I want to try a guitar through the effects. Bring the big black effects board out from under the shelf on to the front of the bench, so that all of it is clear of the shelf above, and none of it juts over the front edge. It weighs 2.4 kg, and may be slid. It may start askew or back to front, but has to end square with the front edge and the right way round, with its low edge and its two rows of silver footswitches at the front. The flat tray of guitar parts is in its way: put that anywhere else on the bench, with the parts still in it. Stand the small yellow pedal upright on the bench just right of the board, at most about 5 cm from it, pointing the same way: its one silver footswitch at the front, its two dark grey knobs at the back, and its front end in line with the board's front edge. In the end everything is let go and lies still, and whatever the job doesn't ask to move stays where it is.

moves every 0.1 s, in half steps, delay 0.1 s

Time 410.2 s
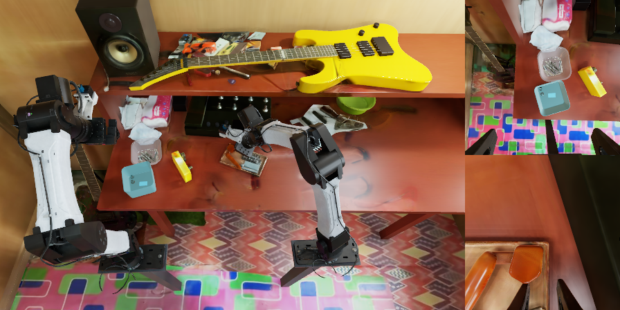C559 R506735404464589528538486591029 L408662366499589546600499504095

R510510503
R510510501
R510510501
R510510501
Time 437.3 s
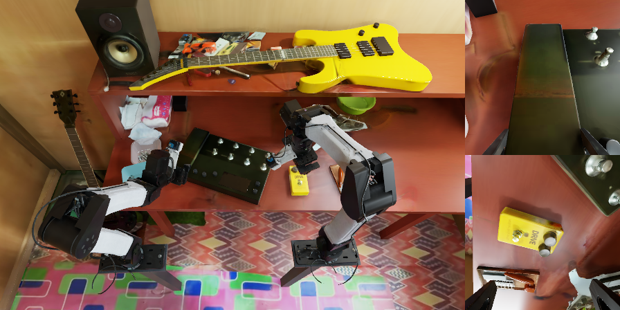C559 R556708372514599505465500594094 L454724378527563573594499466068

L529498488502522498490
L527498488502520498490
L523498491502518498490
L519498493500514500490
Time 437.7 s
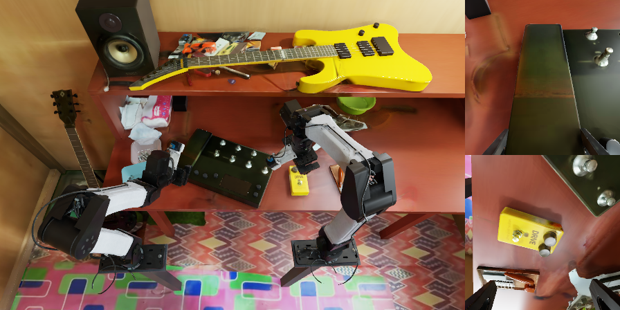C559 R556708372514599505465500594094 L455724377530563571592499461068

L512498496500508498490
L504498499
hold
L495498505
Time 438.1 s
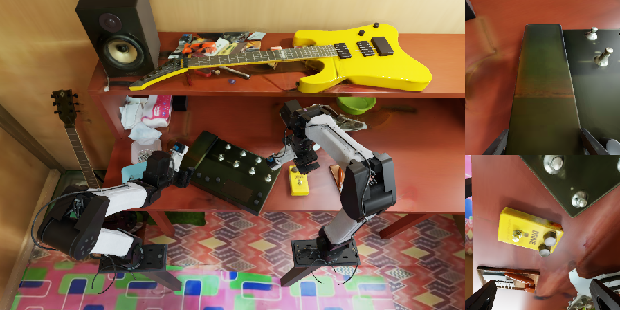C559 R556708372514599505465500594094 L458724376536563569589500454068

L493500507500492498490
L493498507500492498490
L493498507500494498490
L493500507500494498490
L493500507500494498490
L493500507500494498490
L495498507500494498490
L495498505500494498515
L495498507500494498515
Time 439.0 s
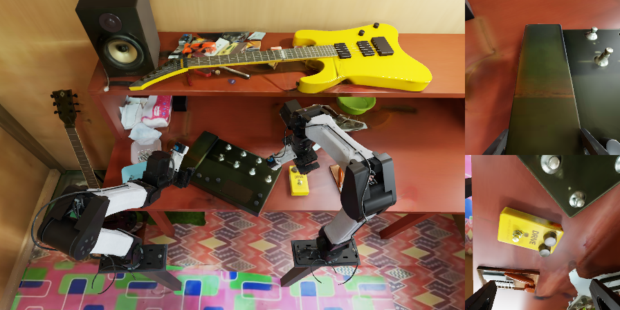C559 R556708372514599505465500594094 L458724376536563569589500454068

L495498505500494498514
L483500510500488500500
L483500510500486500500
L483500510500488500500
L487492510500488502500
